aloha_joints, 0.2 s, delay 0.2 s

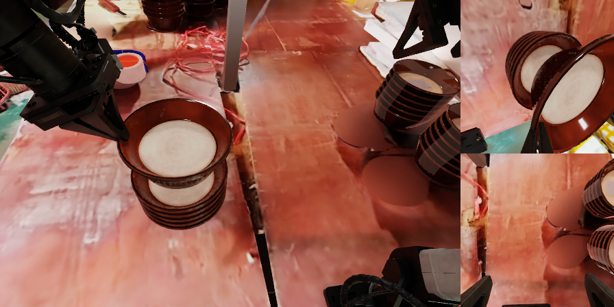R joints -14 77 98 -84 -5 -12, 275 -358 311, 46 -2 -89, 0 -100 2, 94. L joints -32 90 88 -77 22 -33, 229 90 217, -4 -41 -91, -2 -91 41, 2. Camera -16 -14 465, 62 -13 -78, -13 -99 7
[-0.567, 1.565, 1.535, -1.339, 0.378, -0.581, 0.03, -0.236, 1.342, 1.707, -1.462, -0.095, -0.211, 1.00]

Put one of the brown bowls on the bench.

[-0.550, 1.600, 1.615, -1.375, 0.384, -0.572, 0.00, -0.236, 1.342, 1.707, -1.462, -0.095, -0.211, 1.00]
